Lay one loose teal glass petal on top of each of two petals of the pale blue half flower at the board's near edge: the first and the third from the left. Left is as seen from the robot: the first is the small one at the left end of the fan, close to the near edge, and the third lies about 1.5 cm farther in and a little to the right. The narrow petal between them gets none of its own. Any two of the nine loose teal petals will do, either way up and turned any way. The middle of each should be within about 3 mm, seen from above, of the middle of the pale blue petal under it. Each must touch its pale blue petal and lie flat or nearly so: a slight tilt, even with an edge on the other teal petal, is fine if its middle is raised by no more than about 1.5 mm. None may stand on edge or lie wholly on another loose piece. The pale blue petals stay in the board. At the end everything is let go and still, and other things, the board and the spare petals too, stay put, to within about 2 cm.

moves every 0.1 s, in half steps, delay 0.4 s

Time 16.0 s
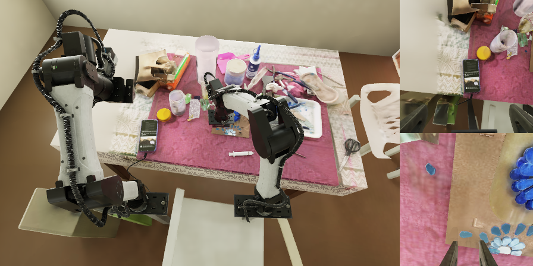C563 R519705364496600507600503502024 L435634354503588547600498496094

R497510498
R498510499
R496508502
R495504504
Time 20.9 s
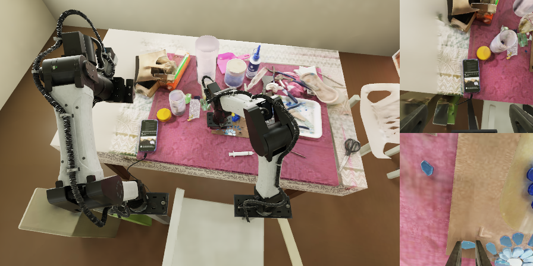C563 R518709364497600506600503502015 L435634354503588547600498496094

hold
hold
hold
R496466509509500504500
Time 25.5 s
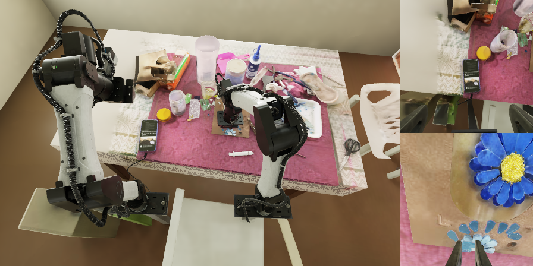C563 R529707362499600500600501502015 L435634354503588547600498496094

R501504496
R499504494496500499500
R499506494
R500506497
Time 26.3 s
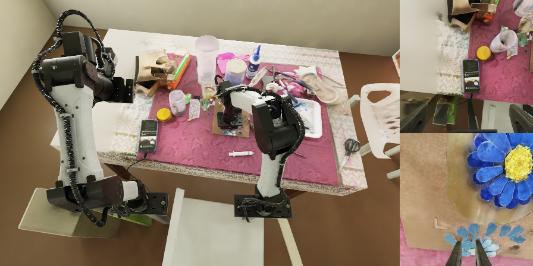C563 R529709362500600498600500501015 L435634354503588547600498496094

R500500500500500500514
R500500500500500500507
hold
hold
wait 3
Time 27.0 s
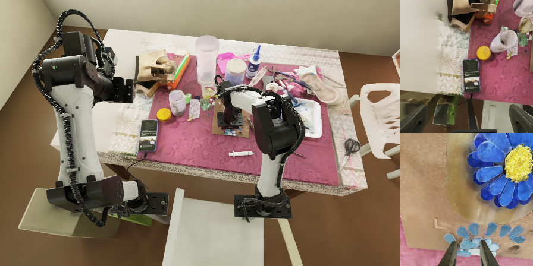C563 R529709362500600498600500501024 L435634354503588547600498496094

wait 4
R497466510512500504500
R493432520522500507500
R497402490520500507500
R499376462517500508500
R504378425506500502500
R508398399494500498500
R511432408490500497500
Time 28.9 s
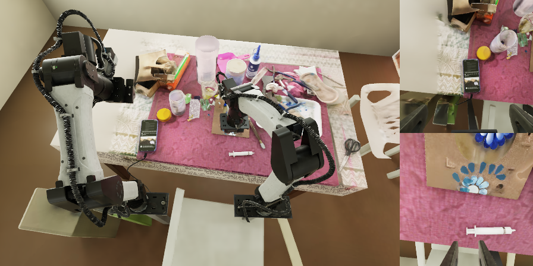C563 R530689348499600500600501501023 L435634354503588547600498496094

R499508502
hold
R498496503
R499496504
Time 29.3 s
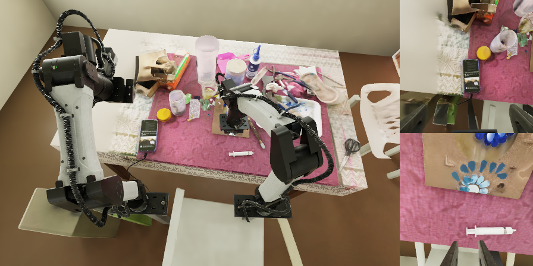C563 R530691348500600499600500501023 L435634354503588547600498496094

R499496504
R499496504
R499496504
R499496504
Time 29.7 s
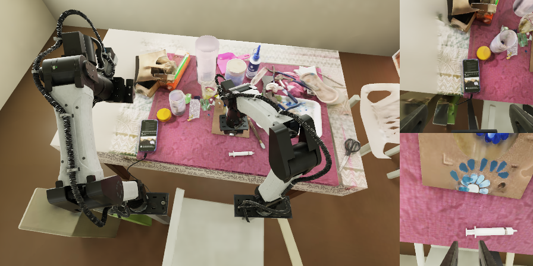C563 R530691348500600497600500501023 L435634354503588547600498496094

R499496504
R499496504
R500496503
R499496502
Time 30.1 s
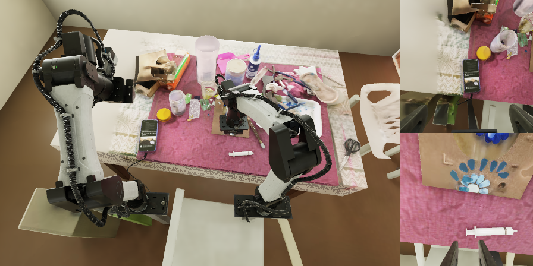C563 R530691348500600497600500501023 L435634354503588547600498496094

hold
hold
hold
hold
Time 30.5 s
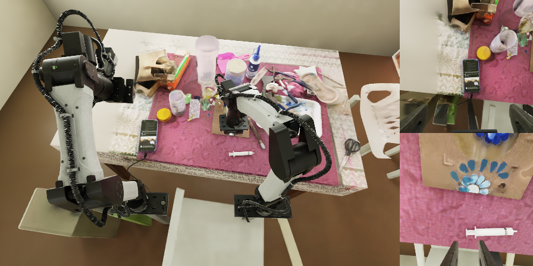C563 R530691348500600498600500501023 L435634354503588547600498496094

hold
hold
hold
hold
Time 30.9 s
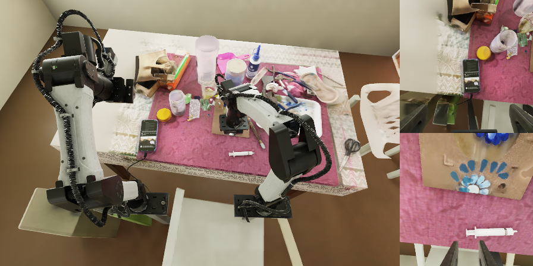C563 R530691348500600498600500501023 L435634354503588547600498496094

done
